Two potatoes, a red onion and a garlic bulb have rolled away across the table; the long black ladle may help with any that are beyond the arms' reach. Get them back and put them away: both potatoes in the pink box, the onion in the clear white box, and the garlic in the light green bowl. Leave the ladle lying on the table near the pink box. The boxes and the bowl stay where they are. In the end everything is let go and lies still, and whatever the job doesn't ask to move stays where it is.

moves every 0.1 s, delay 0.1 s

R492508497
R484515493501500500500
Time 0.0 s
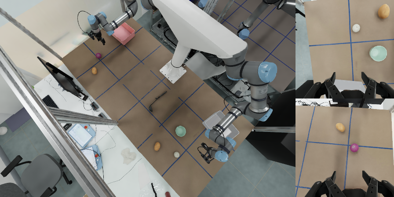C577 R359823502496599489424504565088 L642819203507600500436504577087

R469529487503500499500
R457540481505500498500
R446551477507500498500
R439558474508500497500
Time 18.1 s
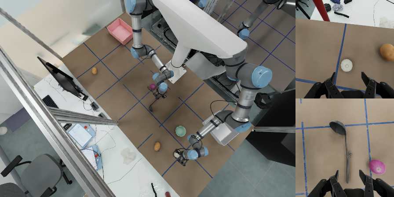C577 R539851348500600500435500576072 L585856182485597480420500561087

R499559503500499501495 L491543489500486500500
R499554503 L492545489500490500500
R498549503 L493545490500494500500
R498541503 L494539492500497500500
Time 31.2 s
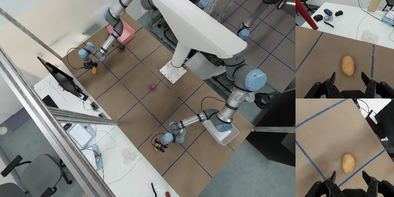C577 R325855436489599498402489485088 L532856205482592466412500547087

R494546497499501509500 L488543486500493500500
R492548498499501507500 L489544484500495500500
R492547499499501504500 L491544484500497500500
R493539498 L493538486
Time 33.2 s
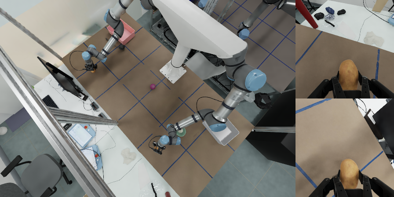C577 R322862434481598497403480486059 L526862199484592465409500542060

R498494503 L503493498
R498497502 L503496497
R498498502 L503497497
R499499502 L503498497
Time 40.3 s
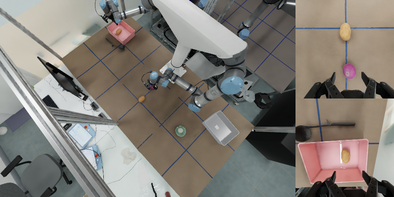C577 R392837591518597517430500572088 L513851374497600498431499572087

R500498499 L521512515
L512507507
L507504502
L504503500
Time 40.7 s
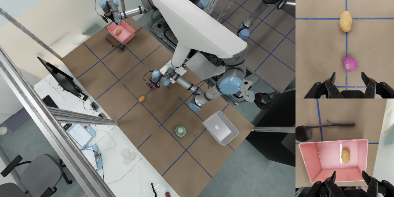C577 R392836591518597517430500572088 L519854380500600500430500572087

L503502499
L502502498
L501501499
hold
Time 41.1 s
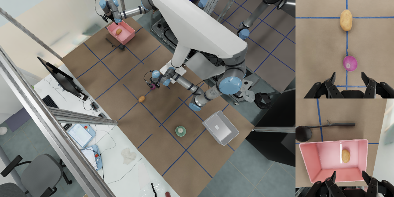C577 R392836591518597517430500572088 L520855380500600500430500572087

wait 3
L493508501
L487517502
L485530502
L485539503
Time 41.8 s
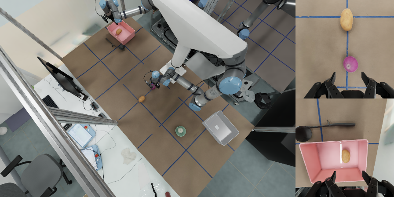C577 R391836591518597517430500572088 L520856380501600500430501572087

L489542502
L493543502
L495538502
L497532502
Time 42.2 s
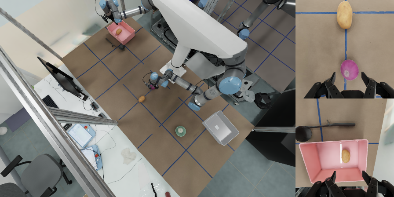C577 R391836591518597517430500572088 L517866380501600500430501572087

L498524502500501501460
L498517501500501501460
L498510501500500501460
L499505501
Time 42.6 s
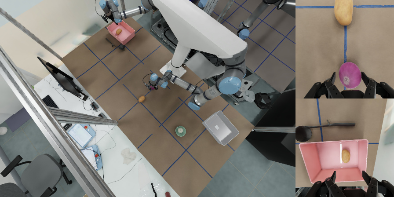C577 R392836591518597517430500572088 L516873380500600500430500572082

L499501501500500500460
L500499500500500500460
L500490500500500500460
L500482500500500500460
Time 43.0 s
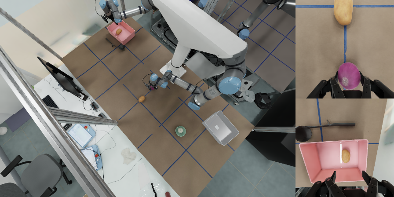C577 R392836591518597517430500572088 L516873380500600500430500572069

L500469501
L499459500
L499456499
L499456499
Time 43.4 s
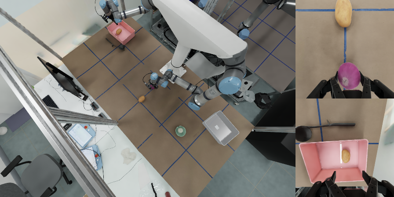C577 R392836591518597517430500572088 L516867380500600500430500572069

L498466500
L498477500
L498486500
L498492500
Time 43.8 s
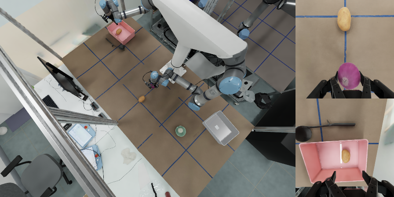C577 R392836591518597517430500572088 L517860380500600500430501572068

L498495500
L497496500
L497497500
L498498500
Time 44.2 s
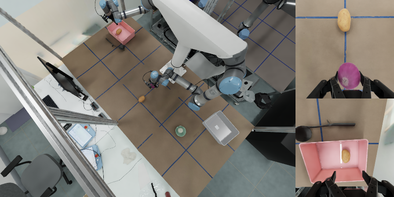C577 R392836591518597517430500572088 L516858380500600500430500572068

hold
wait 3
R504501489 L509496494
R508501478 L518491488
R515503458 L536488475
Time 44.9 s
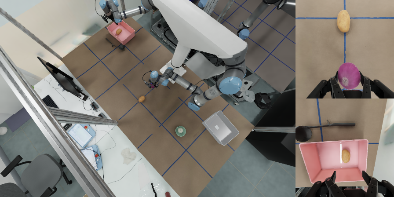C577 R392836590518597517431500572088 L516857380500600500430500572068

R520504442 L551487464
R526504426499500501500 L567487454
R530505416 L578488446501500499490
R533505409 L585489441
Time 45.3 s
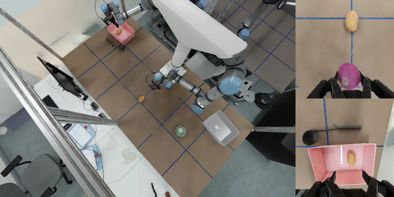C577 R396837578517597517431500572088 L527854373500600500430500572068

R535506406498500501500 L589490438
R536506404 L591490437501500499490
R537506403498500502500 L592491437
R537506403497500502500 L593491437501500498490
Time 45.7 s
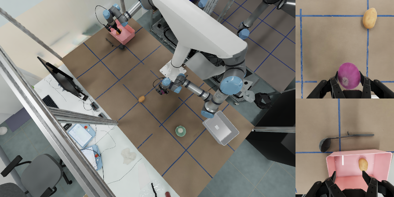C577 R403838555516597516430500572088 L548852358500600501430500572068

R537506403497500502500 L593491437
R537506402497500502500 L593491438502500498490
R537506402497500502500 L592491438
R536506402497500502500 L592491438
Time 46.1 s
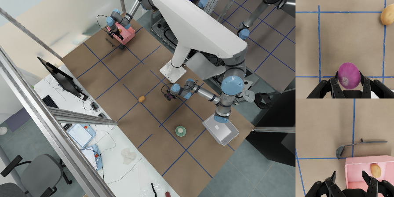C577 R411839535514598514431500572088 L567850345501600502430500572068

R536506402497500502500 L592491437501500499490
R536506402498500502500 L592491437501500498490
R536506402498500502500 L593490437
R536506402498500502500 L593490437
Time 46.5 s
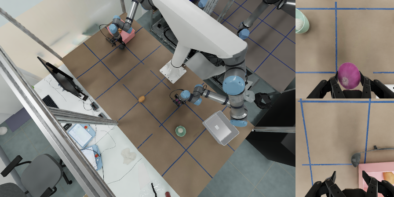C577 R420841509512599512431500572088 L592848328503600503430500572068

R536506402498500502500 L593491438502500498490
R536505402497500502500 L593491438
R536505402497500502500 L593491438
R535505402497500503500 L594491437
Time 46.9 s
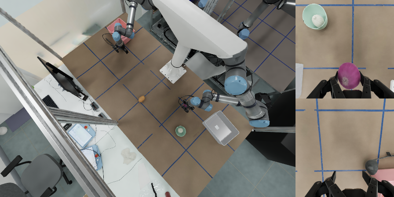C577 R427842488511599511431500572088 L611846315504600504430500572068

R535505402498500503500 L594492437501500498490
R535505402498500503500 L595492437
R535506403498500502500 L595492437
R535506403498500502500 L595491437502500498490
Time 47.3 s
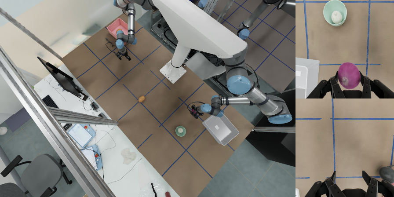C577 R437844462508599508431500572088 L636844298505600505431500572068

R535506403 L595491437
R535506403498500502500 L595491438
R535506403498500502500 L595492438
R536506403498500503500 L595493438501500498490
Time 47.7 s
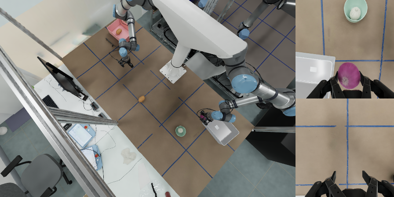C577 R444845441507600506431500572088 L655842284506600506431500572068

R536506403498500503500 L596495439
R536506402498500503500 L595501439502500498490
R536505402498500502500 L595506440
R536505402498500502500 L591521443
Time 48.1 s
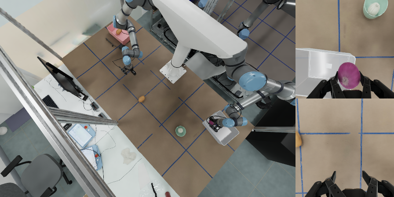C577 R452846418504600505431500572088 L677840269507600507431500572068

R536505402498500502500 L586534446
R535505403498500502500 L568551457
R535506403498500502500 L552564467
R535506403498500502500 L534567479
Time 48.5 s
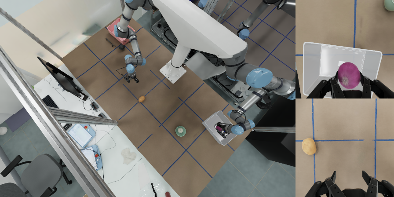C577 R461848391502600503431500572088 L700848254508599508431500572068

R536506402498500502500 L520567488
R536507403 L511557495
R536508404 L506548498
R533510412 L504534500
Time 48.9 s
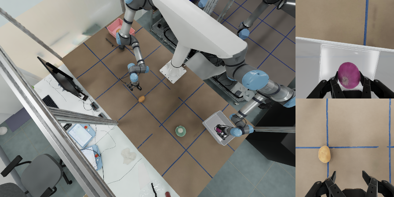C577 R468849371501600501431500572088 L706862250508599508431500572068

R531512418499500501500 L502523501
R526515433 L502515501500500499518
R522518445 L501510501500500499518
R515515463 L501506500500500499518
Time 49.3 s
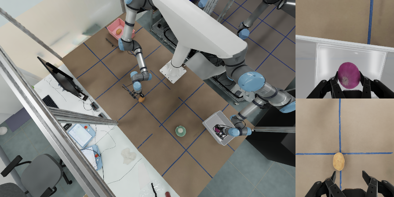C577 R476853348500600500431500572088 L707870250508599508431500572068

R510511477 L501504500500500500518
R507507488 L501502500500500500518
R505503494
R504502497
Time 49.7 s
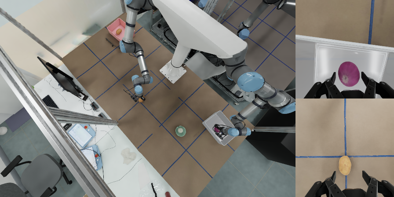C577 R479856342500600500431500572088 L706871250508599508431500572086

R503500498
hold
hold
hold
